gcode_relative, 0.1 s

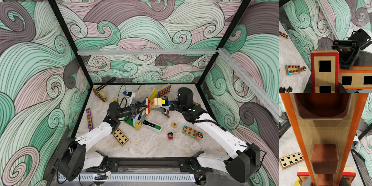R 249 -15 330, 11 98 -18, 89 -1 46, 31. L 260 24 301, 23 -97 8, -46 -4 89, 31. Camera -116 52 876, 65 1 -76, 0 -100 -1

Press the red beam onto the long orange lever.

T1 G91 G1 X-1.3 Y1.1 Z1.0 A0.1 B-0.1 C0.5 S0.0
T2 G91 G1 X-0.4 Y-1.6 Z-0.8 A0.0 B0.3 C-0.3 S0.0
